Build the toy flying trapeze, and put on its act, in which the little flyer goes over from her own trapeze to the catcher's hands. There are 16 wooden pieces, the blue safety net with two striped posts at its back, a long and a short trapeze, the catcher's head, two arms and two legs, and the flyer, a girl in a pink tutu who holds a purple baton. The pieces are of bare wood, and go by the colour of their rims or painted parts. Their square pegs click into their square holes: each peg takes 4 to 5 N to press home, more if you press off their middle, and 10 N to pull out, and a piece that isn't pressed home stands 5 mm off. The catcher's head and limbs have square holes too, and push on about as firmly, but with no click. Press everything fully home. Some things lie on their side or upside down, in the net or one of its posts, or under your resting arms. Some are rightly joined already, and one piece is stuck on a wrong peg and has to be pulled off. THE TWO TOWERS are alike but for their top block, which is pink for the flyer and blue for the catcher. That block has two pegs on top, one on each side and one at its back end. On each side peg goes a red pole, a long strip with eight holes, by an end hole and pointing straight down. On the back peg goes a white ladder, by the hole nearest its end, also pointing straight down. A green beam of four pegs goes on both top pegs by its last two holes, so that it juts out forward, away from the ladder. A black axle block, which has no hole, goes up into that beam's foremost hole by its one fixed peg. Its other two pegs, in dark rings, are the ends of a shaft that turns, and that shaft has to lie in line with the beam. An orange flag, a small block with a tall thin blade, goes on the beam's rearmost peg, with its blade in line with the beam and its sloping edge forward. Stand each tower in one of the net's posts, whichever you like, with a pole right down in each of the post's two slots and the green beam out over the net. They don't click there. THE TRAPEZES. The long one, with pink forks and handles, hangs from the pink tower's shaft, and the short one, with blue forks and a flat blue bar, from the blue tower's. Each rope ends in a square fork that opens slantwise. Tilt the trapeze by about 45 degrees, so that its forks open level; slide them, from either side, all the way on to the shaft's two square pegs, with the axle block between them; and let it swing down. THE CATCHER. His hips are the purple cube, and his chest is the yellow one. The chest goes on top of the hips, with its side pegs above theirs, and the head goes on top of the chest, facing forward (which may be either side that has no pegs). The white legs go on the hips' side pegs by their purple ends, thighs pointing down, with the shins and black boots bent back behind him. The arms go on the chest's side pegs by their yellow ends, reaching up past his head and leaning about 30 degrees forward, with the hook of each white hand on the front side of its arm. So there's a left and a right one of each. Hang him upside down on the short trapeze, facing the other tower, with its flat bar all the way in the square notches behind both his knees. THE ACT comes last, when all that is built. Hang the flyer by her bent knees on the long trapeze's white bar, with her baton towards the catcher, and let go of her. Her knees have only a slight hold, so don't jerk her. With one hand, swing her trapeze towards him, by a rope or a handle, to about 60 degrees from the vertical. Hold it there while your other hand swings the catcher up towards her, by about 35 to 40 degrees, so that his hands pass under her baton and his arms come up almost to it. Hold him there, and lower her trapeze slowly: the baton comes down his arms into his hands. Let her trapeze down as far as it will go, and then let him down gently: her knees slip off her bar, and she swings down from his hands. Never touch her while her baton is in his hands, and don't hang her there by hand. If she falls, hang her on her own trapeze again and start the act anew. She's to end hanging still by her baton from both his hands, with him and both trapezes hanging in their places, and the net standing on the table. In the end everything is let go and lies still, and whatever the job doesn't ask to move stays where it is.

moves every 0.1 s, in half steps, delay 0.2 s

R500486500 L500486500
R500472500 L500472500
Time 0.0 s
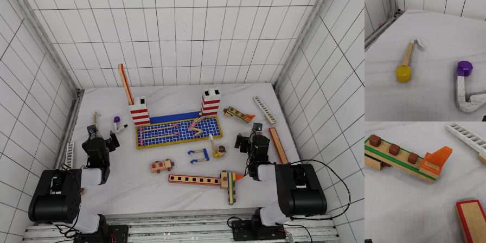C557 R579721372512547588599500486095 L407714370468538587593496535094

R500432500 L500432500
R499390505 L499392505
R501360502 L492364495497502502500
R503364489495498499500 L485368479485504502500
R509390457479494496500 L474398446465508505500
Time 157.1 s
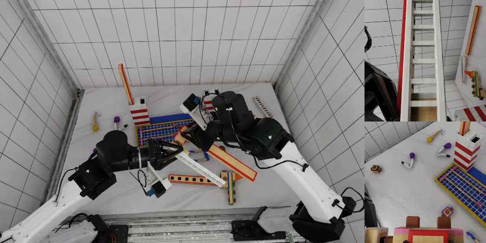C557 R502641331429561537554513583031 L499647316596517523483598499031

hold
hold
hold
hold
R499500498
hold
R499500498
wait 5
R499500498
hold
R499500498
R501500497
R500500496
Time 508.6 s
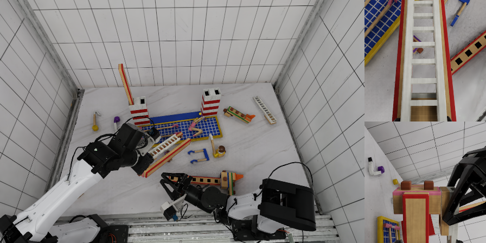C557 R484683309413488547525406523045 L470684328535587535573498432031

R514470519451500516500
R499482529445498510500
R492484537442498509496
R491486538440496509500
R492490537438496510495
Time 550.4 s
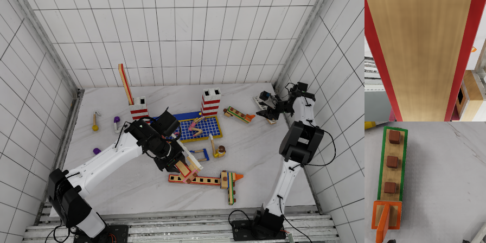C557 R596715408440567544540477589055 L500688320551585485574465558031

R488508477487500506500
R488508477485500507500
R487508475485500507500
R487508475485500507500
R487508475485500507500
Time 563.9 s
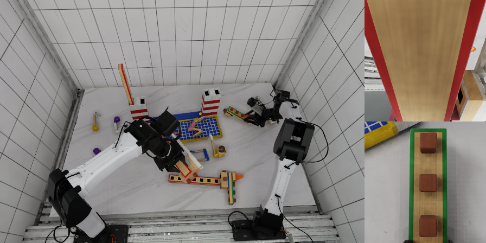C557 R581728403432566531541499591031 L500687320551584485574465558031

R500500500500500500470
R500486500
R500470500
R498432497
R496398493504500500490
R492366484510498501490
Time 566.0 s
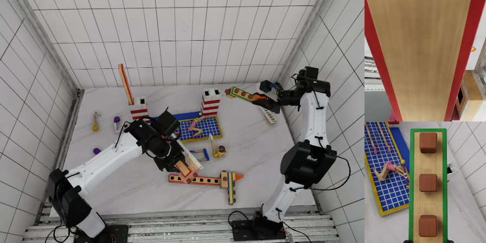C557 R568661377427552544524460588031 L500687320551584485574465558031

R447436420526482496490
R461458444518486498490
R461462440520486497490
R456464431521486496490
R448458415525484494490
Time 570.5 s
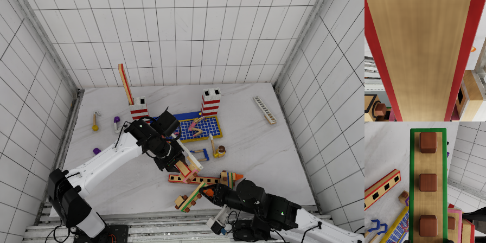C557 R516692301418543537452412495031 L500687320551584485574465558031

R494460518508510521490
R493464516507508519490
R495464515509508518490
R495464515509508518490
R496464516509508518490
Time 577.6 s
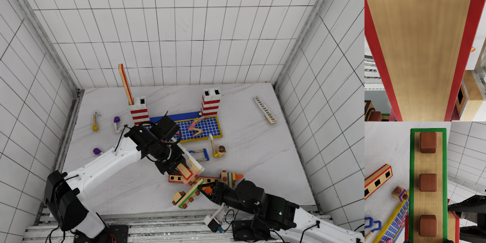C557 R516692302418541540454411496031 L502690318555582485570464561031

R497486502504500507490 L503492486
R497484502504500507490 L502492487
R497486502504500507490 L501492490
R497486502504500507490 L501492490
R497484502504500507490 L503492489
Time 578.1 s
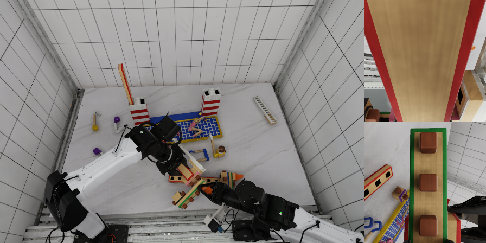C557 R516692302418541540454411496031 L502690317555582485570464561031

R497486502504500507490 L503492489
R497484502504500507490 L501492490
R497486502504500507490 L501492490
R497486502504500507490 L501492490
R497486502504500507490 L501492490
R497486502504500507490 L501492490
R497486502504500507490 L501494490
R497486502503500505490 L502496492
R498488501 L502500496
R498492501
R500492500
R500492500
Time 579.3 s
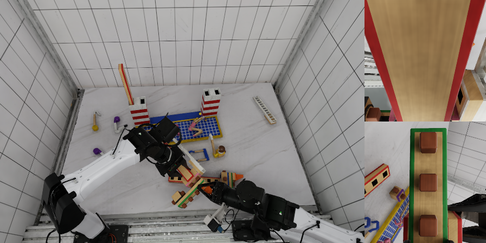C557 R516691302417539540455411495031 L502689316556582486570462561031

R500492500
R500492500
R500492500
R500492500
R498494501
R498494501
R498494501
R498494501
R498494501
R498494501
R498496501
R500496500
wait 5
L500500500
L501500497
hold
hold
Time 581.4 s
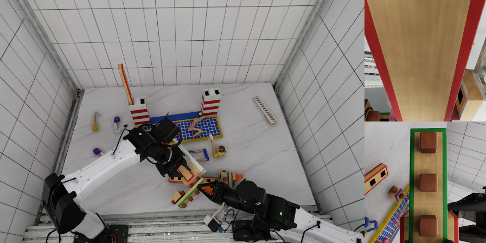C557 R516690302417538540456410495031 L502689316556581485570462560031

L502498499502500499490
hold
L501498497
L501496497503500498490
L501496497
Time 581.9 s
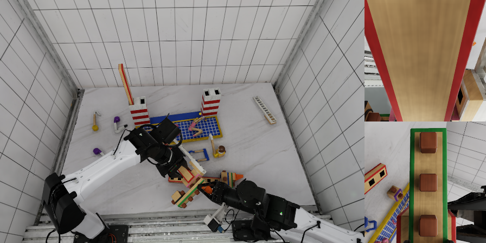C557 R515690302417538540456410494031 L503689315556581485570463560031

L502494499
L500494500506500499490
L500494500506500499490
L500496500
L500496500
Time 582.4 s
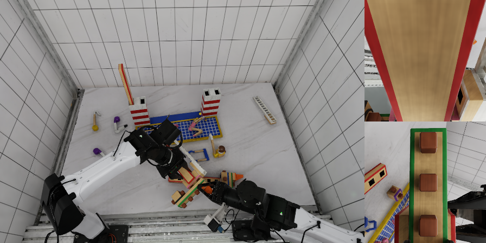C557 R515690302416538540456410494031 L503689315557581485570462560031

hold
L500496500
L500496500
L500496500
R499500503500502500490 L504494495502500496490
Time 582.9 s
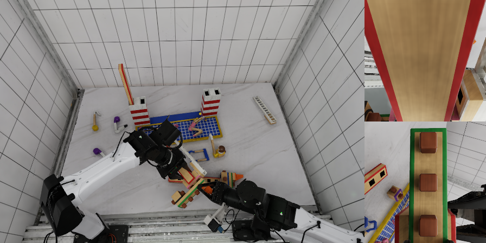C557 R516690302417538540456410494031 L503689314557581486570461559031

R501502506 L505492490500502496490
R501502506500504500490 L507492489497504495490
R502502508 L509490485496504493490
R501502506 L511490487496504493490
R501502506 L511490487496504493490
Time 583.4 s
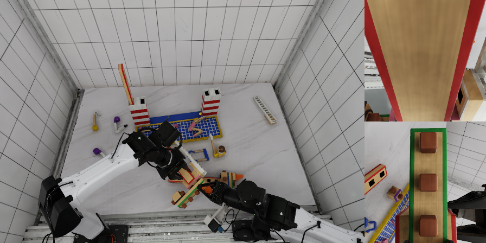C557 R515690302416538540456410494031 L503689314557581488570460559031

R500502504 L506492491498504497490
R499502503500502500490 L505496497499502498490
R499502503500502500490 L502498503500500500490
R499502503 L502498503
R499502503
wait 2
L502498503
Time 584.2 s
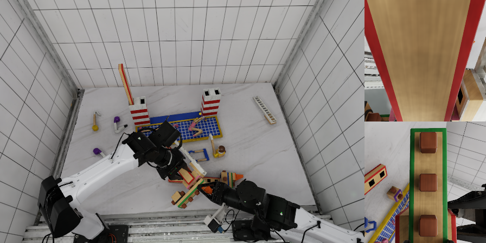C557 R515690302416538540456410494031 L503689314557581488570460559031

hold
hold
hold
hold
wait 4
R501502502 L506496491498504497490
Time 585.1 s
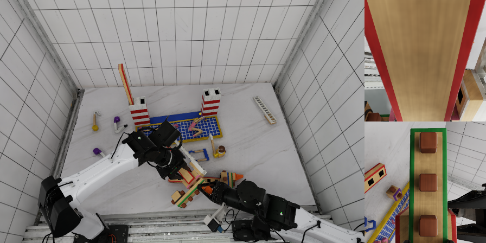C557 R515689302417538540457410494031 L503689314557582488570460559031

R500502504500502500490 L509490485497506495490
R503508505499502498490 L511486484496506493490
R504514502498502497490 L515482482496506490490
R505518501497502495490 L516482483496506490490
R505522501498502492490 L516480483497506488490
R507526500496500490490 L517478485497506488490
R507530500496500490490 L518476484499506487490
R509532499495500489490 L518474484499508487490
R508536498494500487490 L519474486498508485490
R510538496494500487490 L519472486498508485490
R510540496493500485490 L521470485498506485490
R510540496493500485490 L521470485498506485490
R510540496493500485490 L519472486498506485490
R507530500496502490490 L519476481496508486490
R505518504499502494490 L517480478495508489490
R505518504499502494490 L517480478495508489490
R504510507501504497490 L516482476494508490490
R502502508502504499490 L516486472492510491490
R502502508 L516486472492510491490
R502502508 L516484472492510491490
R502502508 L516484472492510491490
R501502506 L513488478495508491490
R502502503502502499490 L510490482496506493490
R501502502500500500490 L509492488497504495490
R500502500 L506494491500504496490
R500502496500498500490 L502496496501502497490
R500502496 L503496498
L503496498
L502496496
L502496496
L502496496
L502496496
L502496496
L503496498
L503496498
L502496496
L502498496
L502498496
L502498496
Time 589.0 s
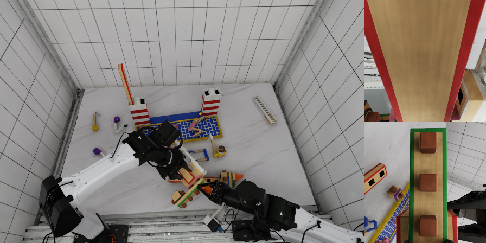C557 R516690302417538540457410495031 L503688314557581488570460559031

L502496496
R499500503 L506494491498504497490
R500500504500502500490 L509490485497506495490
R503506505501502497490 L510486482496508493490
R504512502500502496490 L514484480495508491490
R505516504499502494490 L514482480495508491490
R507520503498502492490 L514480480495508491490
R507520503498502492490 L515480482496508490490
R507524503496502490490 L515478482495508489490
R508528502495502489490 L515476482495508489490
R508530502495502489490 L516476481495508489490
R510532501494502487490 L516474481495508489490
R510536501494502487490 L516474481495508489490
R510536501494502487490 L516474481495508489490
R510536501494502487490 L516474481495508489490
R507524503496502490490 L516476481495508489490
R506514506499504494490 L511486484495506491490
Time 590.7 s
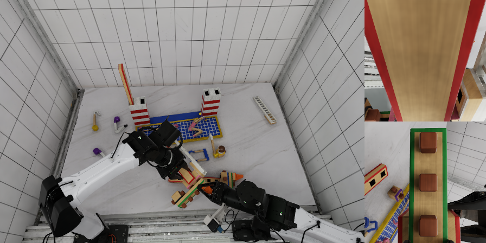C557 R515690302416537540457410494031 L504688314557581486570460559031

R506516506499504494490 L511486484495506491490
R504508507500504496490 L511488484495506491490
R504500510502504499490 L512490481494506494490
R504500510 L512490481493506493490
R504500510 L512490481493506493490
R504500510 L512490481493506493490
R502500508 L508492486495504496490
R500500504500502500490 L506496491498504497490
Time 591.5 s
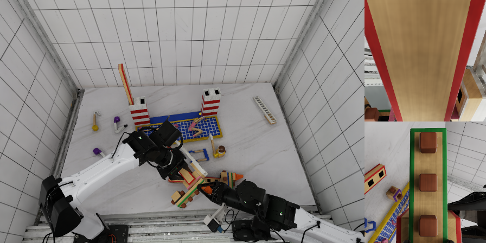C557 R515690302416537540457410494031 L504688313557581486571460559031

R501500502 L504498495499502498490
R500500500500500500490 L501500502500500500490
R499500498 L499502505501498502490
L499502505
L499502505
L499502505
L499502505
L499502505
L499502505
L499502505
L499502505
L499502505
L499502505
L499502505
L499502505
L498502504
L498502504
L498502504
L498502504
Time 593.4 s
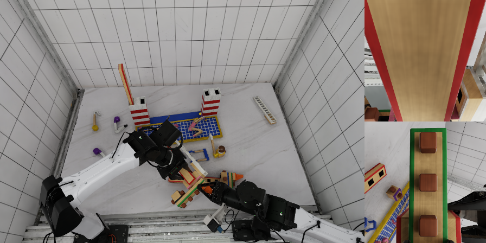C557 R515690302417537541457410495031 L504688314557581486570460559031

L498502504
hold
R504500510502504499490 L511490477494506494490
R507500519503508498490 L524476450487514487490
R508500521503510498490 L528472443483516484490
R512500530505516497490 L537458419474524476490
R515500540508522498490 L543444394467532469490
R515500540508522498490 L541444395467532469490
R514500538508522498490 L539446399468532470490
R514502538507522496490 L537446403468530470490
R514502538507522496490 L537446403468530470490
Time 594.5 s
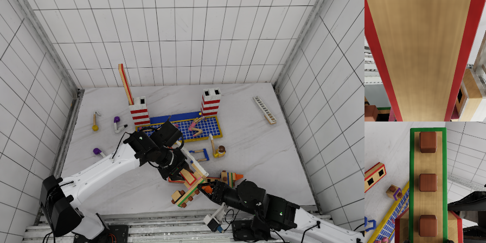C557 R515690302417537541457410494031 L504688313558580485570460559031

R510502531505518497490 L532456417474526476490
R508500525503514498490 L525464433479520480490
R507500519503510498490 L522472447483516484490
R504500514502508499490 L516478457488512488490
R503500512502506499490 L517480462489512490490
R502500508 L513484468490508492490
R501500506502502499490 L510488475494506494490
R500500504 L506490480495504496490
R501500502499500498490 L505492485496504498490
R500500500 L503496489497502499490
R499500498 L501498495500500500490
R497500495499496498490 L499500498501498502490
R498500497
hold
R500500496
R499500494
R499500494
R500500496
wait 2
R497500495
R498500497
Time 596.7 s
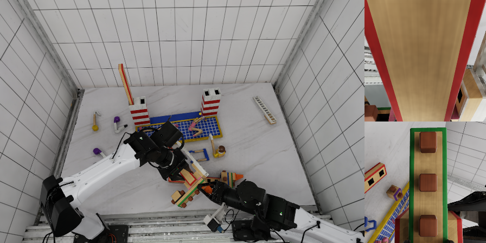C557 R515690302417537541457410495031 L504688313557581486570461559031

R498498497
R498498497
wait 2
R498498497500498500523
R499498498500498500523
R499498498500498500521
R499494498 L496502505
R499490498 L493506507
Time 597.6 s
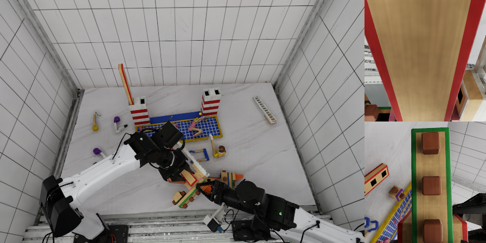C557 R516691302417539540455411495053 L505687312558580485570459558031

R499490498 L493506507
R512484493 L493506507
R524478485 L493506507
R522476486 L494506506
R524474485 L494506506
R523474484 L494506506
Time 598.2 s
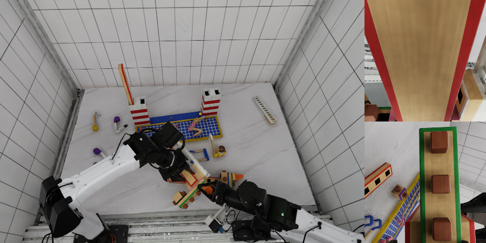C557 R518691301417539540456411495053 L505687312558580485570459558031

R526474484 L493508507
R524474485 L493508507
R520476487 L493506504
R518476487 L493506504
R518476487 L493506504
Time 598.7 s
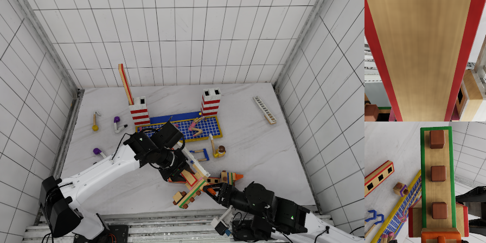C557 R522689299417539540455411496053 L505687312558580485570459558031

R520476487 L493508504
R515478491 L493506504
R509476492503498505500 L495506503
R503476493504498507500 L493506504
R501472495504498507500 L493506504
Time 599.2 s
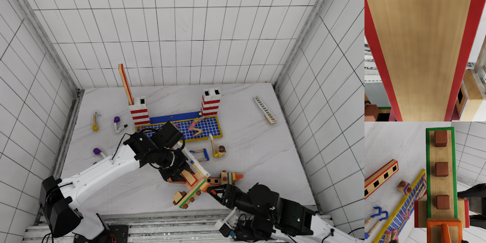C557 R525689298418541540454411497053 L505687312558580485570459558031

R502470496505498509500 L493506504
R501470497505498509500 L493506504
R501472497505498509500 L493506504
R501472497505498509500 L495506503
R502472499505498509500 L495506503
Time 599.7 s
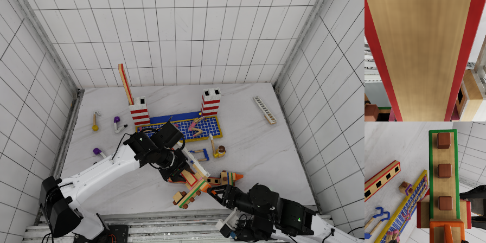C557 R525689298418542540453412497053 L505687312558580485570460558031

R502472499505500509500 L496506505
R501472497505498509500 L496506505
R501472497505498509500 L496506505
R501472497505498509500 L498506504
R501472497505498509500 L498506504
R501472497505498509500 L498506504
R501472497505498509500 L498506504
R501472497505498509500 L498506504
R501472497505498509500 L498506504
R501474497505498509500 L498506504
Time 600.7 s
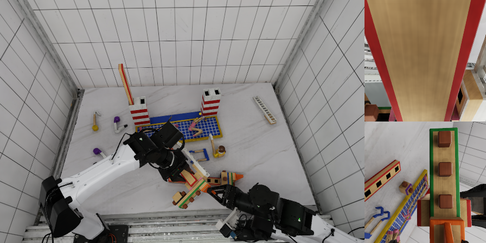C557 R525689298418541540454411497053 L505687312558580485570460559031

R501478497504498507500 L497504502
R501478497504498507500 L498504501
R501478497504498507500
R501478497504498507500
R501478497504498507500
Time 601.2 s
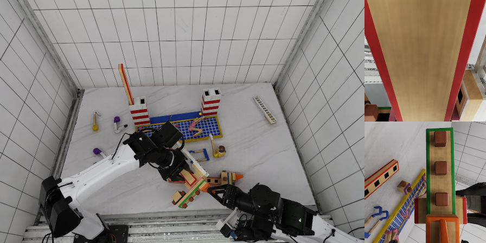C557 R525688298418541540454411496053 L505687312558581486570460559031

R501478497504498507500
R501478497504498507500
R501478497504498507500
R499482498503498505500
R498490497
R499496498
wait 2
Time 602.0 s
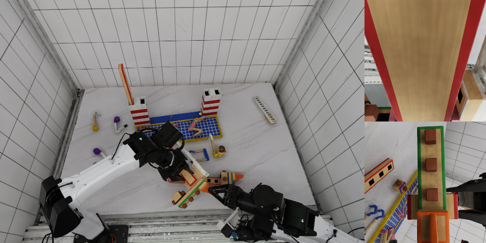C557 R525686298417538540456410495053 L505687312557581486570460559031

R506494494
R515490491
R514492492 L500500500504504502490
R510498496 L500498500508506505490
R503508498 L494498501519514507490
R502508499 L491494505528522511490
R501506497 L484494508536528513490
R502504499 L480494510539534518490
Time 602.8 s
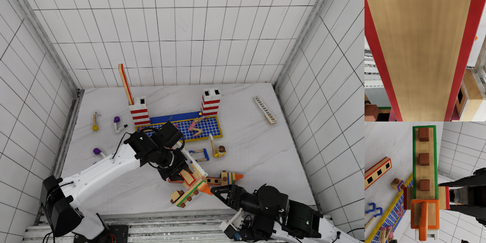C557 R527684297416537540457410495053 L503688313553584489575459551031

R500504500 L476498510540536520490
L472500512541538522490
L470502512541540522490
L470502512540540523490
L471496513540542523490
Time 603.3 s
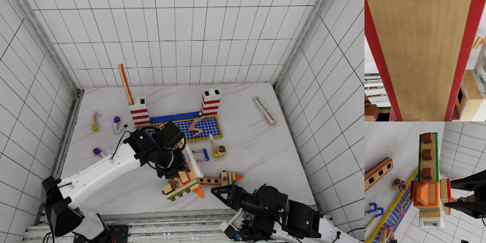C557 R527684297416538540457410495053 L499688315543590498587459527031

L472492515540542523490
L470490516541542524490
L470492516539544525490
L468490517537544526490
L469488519537544526490
